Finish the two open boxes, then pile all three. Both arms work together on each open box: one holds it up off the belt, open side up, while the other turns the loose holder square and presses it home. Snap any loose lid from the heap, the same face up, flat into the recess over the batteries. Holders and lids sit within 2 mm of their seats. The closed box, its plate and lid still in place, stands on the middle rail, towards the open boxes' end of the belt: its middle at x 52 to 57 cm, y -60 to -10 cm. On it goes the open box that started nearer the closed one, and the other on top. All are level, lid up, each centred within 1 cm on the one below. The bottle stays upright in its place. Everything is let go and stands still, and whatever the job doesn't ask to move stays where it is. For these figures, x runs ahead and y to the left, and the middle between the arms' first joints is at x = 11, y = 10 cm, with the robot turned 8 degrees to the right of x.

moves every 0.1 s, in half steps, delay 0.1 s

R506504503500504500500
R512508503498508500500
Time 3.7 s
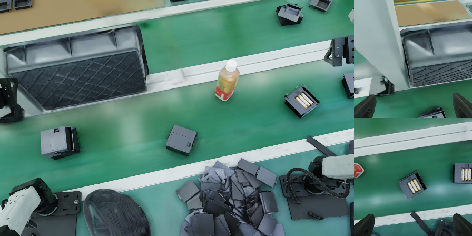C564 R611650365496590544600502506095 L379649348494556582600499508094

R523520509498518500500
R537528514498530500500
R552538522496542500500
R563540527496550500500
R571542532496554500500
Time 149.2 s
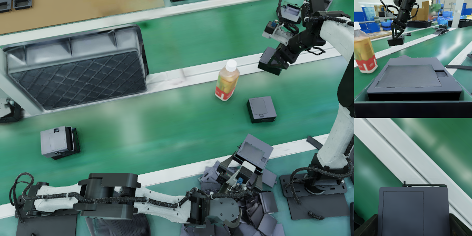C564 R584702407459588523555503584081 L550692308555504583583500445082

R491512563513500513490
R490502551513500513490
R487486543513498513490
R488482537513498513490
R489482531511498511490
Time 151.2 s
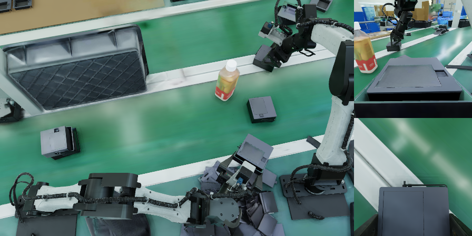C564 R584713417455585529555500584081 L550692308555504583583500445082

R496496498
R496496498
R496496500
R498496500
R498496500
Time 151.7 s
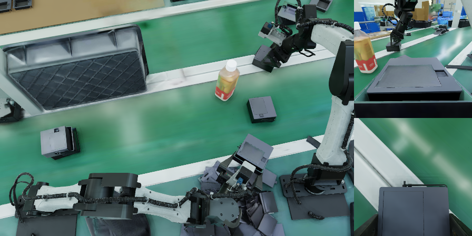C564 R583713417454584529554501584081 L550692308555504583583500445082

R498496500
R500496500
R500496500
R500496502
R500496502
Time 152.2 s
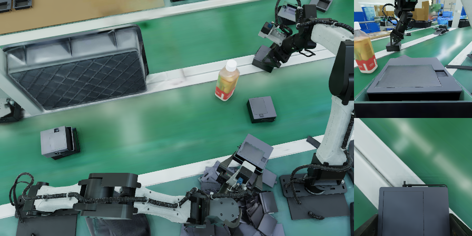C564 R583713416454584528555502584081 L550692308555504583583500445082

R500496502
R502496504
R502496504
R502496504
hold
hold
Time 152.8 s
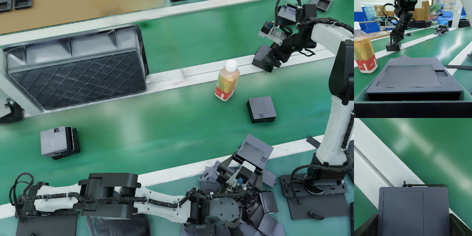C564 R583712416454584528555502584081 L550692308555504583583500445082

hold
R502498502502500500515
R500498502502500500515
R500498502502500500511
hold
hold
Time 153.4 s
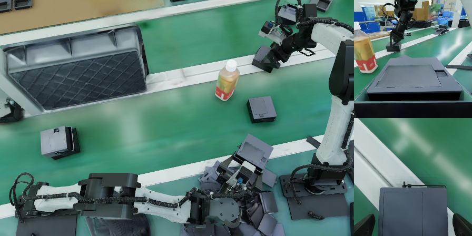C564 R583712416454584528555502584094 L550692308555504583583500445082

hold
R500494498 L499500508500506500490
R500488498 L496500516500510500490
R500474496 L492496533500520500490
R498458496 L490478555501528494490
R494436483500494500500 L488460577499538490490
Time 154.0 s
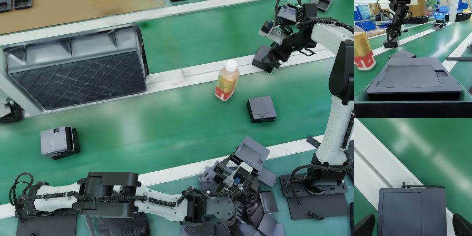C564 R583712417454584529555501584094 L548698309560507580580504440082

R489422469500488500500 L491448586500546486490
R490430465498488500500 L500446558502540484490
R483424448500482502500 L508448541502542484490
R477424435500476502500 L509454533504546484490
R473428429500472502500 L508460523503548488490
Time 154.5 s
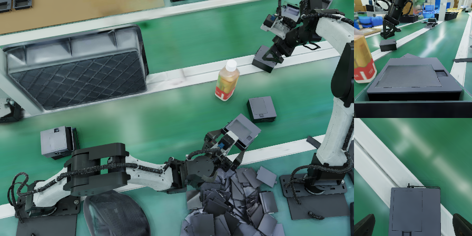C564 R583702415452583528552501586094 L543697327573509568568501426082

R467430418500468502500 L505456533505546487490
R461436409500466502500 L499450546506542485490
R458440401498464502500 L499446546506544485490
R469458416496472502500 L504444523508536485490
R469464414494472501500 L505444513508534485490
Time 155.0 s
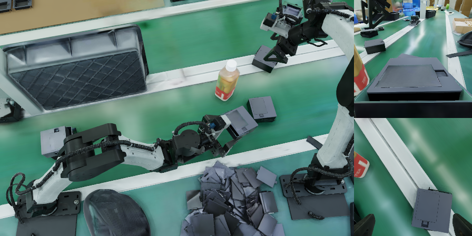C564 R577689405447581523537498593094 L541698338586512549550498413082

R470468408492472501500 L505446509508534485490
R465462394492468501500 L503446512508536485490
R471466412494474501500 L503446510510528485490
R472464408494472501500 L502446514510520485490
R470468404492472501500 L505446509512516485490
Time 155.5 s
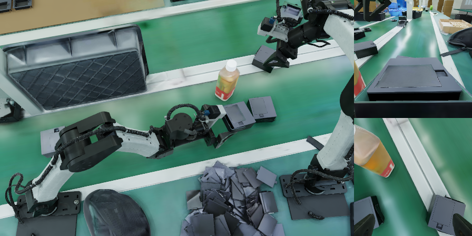C564 R571681394443581516523497597094 L539698344593511535536496407082

R463468391490468501500 L510446505512518485490
R472476408492474501500 L512446501512514485490
R474474407492474501500 L509446507512510485490
R474478401492474501500 L509446507512506485490
R466474388490470501500 L512446505512504485490
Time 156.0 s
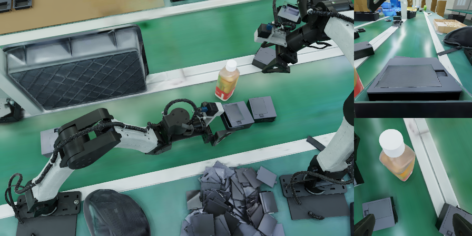C564 R566676384441580509510497599094 L539698343595511529530495405082

R474480407492476501500 L512446505512504485490
R476480407492474501500 L511446507512504485490
R476488401490474501500 L509450507511502487490
R468488388490470501500 L505460507509500489490
R463490377490466501500 L502476502505500492490
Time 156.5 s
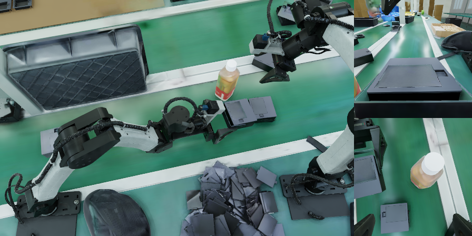C564 R558672369440580499493497600094 L541693344596506528528498404082

R468492384492468501500 L500488500
R475498393490472501500 L500492500
R488502422490482499500 L500496502
R493512433490484499500
R496518439492486499500
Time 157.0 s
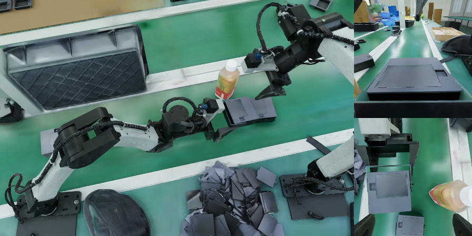C564 R552671356440579490479497598094 L541691344596504528528498404082

R494522439492486499500
R495514449496488500500
R496512463498490502500
R499514472500492502500
R501518476498494502500
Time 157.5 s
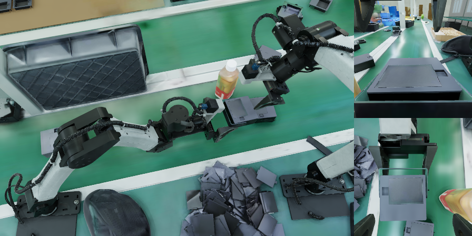C564 R551674350441579485474500597094 L541691344596503528528498404082

R500518478498494502500
R500516478500494502500
R500516478500494502500
R502510478500494502500
R502504480
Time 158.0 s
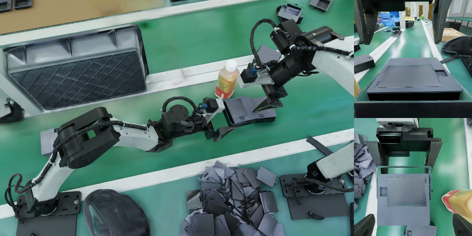C564 R551678349441579484474500597094 L541691344596503528528498404082

R502502480
R502502480
R502502478
R502500482
R501498486
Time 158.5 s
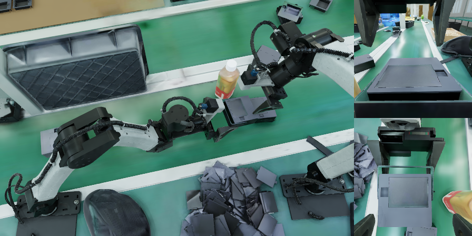C564 R551678348441579484473499596094 L541691344596503528528498404082

R503500490
R503502492
R503502492
R503502494
R503502494
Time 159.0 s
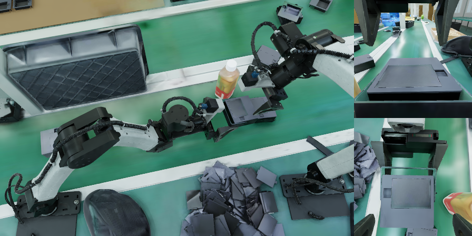C564 R551678347440579483471499596094 L541691344596503528528498404082

R502502496
hold
hold
hold
hold
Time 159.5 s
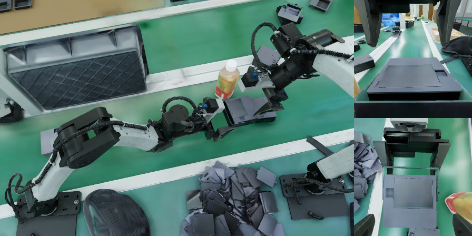C564 R551678347441579482471500596094 L541691344596503528528498404082

R502506500
R504510498
R504510498
R504508502
R504510504506502503500
R501508506508502505500
R501508510508502505500
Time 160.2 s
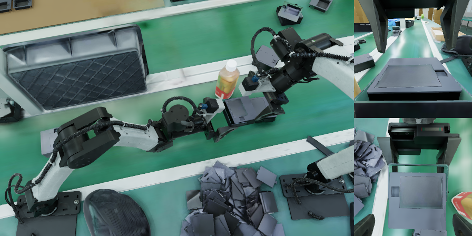C564 R552681344442579480471504596094 L541691344596504528528498404082

R500508516510502505500
R498506518510502505500
R498504518510502505500
R498498520510502505500
R498496520510502505500
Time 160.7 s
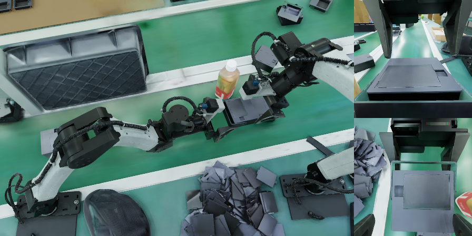C564 R553683343442579480471503596094 L541691344596504528528498404082

R498496520508502505500
R498496520508502505500
R498498516508502503500
R497504510
R495510506
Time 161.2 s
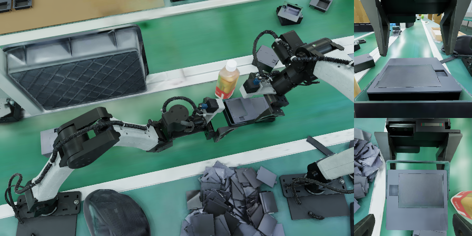C564 R552682345440578483472499596094 L541691344596504528528498404082

R498514502
R496518502
R496518502
R496518502
R496518502
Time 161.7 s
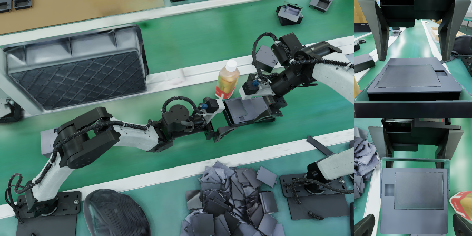C564 R552685345440578484472498596094 L541691344596504528528498404082

R496520500
R496520500
R496514500
R496508500
R496506500
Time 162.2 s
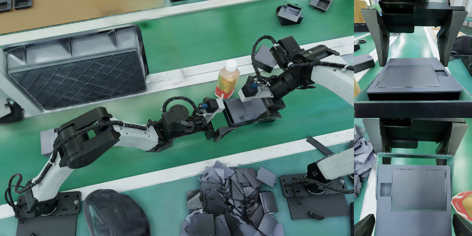C564 R552688346439578485472497596094 L541691344596504528528498404082

R496506498
R498506496
R498506496
R498506496
R498506498
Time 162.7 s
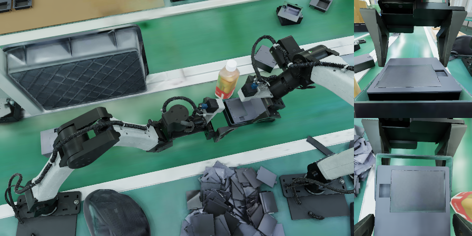C564 R552688346439578485472497596094 L541691344596504528528498404082

R500506498
R502506500
R502506500
R502504502
R502504502
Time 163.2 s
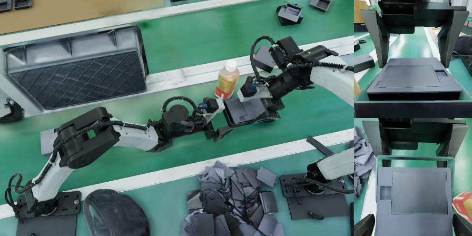C564 R551688345439578484473498596094 L541691344596504528528498404082

R502504502
R502504502
hold
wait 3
R502500500500500500474
R500500500500500500474
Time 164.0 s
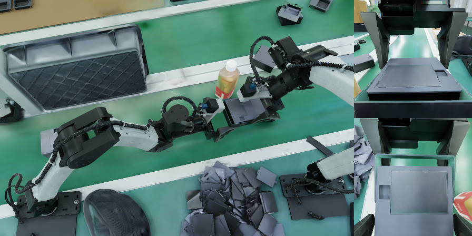C564 R551688345440578484473498596083 L541691344596504528528498404082

R500498500500500500486
R500498500500500500486
R500498500500500500487
L500500500500500500514
L500500498500500500512
L500500500500500500511
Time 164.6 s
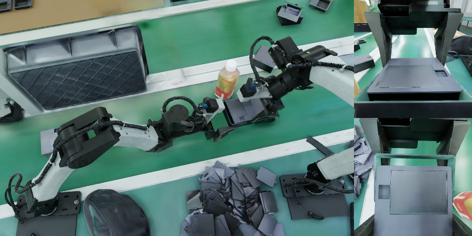C564 R552689346441579484473499596083 L541690344596503528528498404092

R498494498 L500506498
R496494498 L500514498
R496494498 L500516498
R496494498 L487516495
R496494498 L473516491
R496494498 L448516482
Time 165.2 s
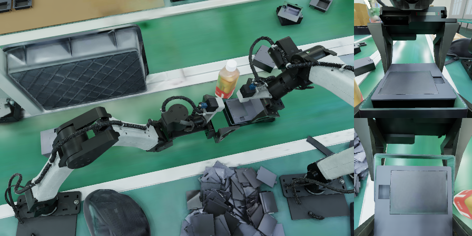C564 R552689346441579485473499596083 L541689344596502528528499404093

R496494498 L426514478
R500488498 L428510480
R504484500 L439506483
R523476509500508504490 L465508486
R540468518500512504490 L479514488
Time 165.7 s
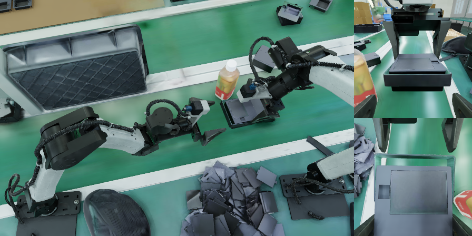C564 R552689345441579484473500596083 L529688342596502530530498404093

R561462535504520502490 L489518489
R570460538506522503490 L491522489497504506500
R567464531506518503490 L491524489497504506500
R567470531504518500490 L491524489497504506500
R567474535504518500490 L493520491497504506500
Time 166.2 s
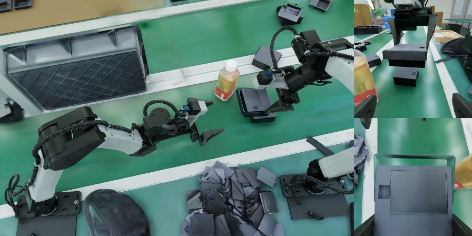C564 R565686353439579492490502599083 L528688341596502529529498404093

R572480542504522500490 L494512495
R549488527502514500490 L498506498
R547498531500514498490 L498504500
R550504540498514498490
R565506553498520498490
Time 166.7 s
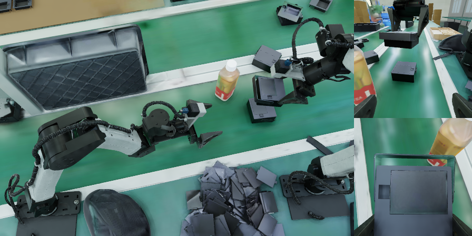C564 R577684360439579503505500600083 L528690340596503527527498404093

R552504544500516498490
R546506543500516496490
R547510551501518494490
R559514569501522492490
R550514558503520492490
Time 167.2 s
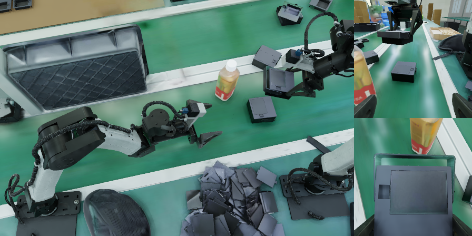C564 R586685368440579509517502599083 L528690340596503527527498404093

R550518562503520490490
R551520568501524490490
R559524585501528488490
R551520568501524488490
R547520569501524486490
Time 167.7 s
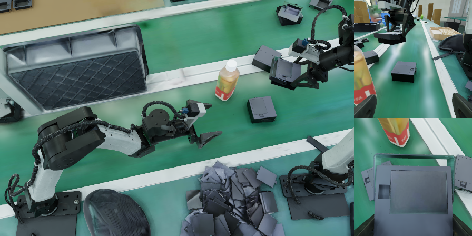C564 R594689379442580515530503595083 L528690340596503527527498404093

R546520575501526486490
R549524588501528486490
R546524573501524488490
R541520565501522488490
R536514558501520488490
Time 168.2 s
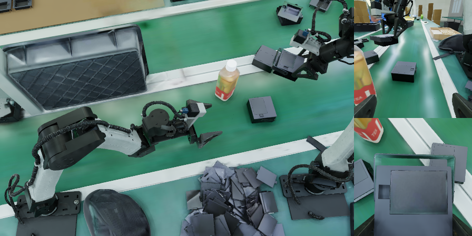C564 R599693389447583520541504591083 L528690340596503527527498404093

R534512558501518488490
R532512554501518488490
R529512547501516488490
R526510539503512488490
R524508539503510488490
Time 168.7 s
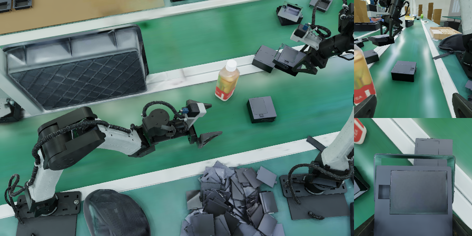C564 R602695396451584522549506587083 L528690340596504527527498404093

R524508539503510488490
R524510541503510488490
R522510539503510488490
R521508532505508490490
R519506528505506490490
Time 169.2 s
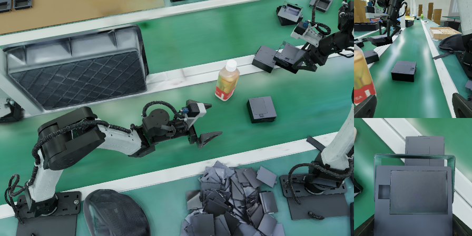C564 R604696399453585523553506585083 L528690340596504527527498404093

R517504526505506490490
R518504524505504490490
R516504524505504490490
R516504524505504490490
R514504520505504492490
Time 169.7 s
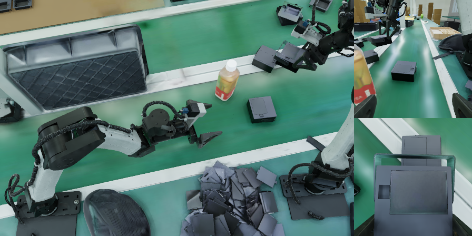C564 R605696400455586524554505584083 L528690340596504527527498404093

R509502513505502494490
R505500507
R502500504
hold
hold
